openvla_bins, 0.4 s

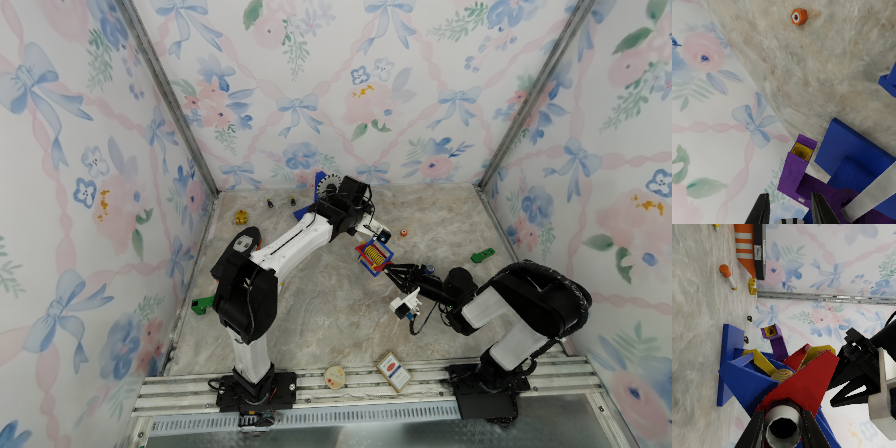R 156 134 806, -88 -36 30, -3 -59 -80, 21. L 81 -32 838, 39 -9 92, -51 81 29, 24. Camera 859, 1 -62 -78

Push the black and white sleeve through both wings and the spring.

128 128 128 127 128 130 0 128 128 128 128 128 128 66
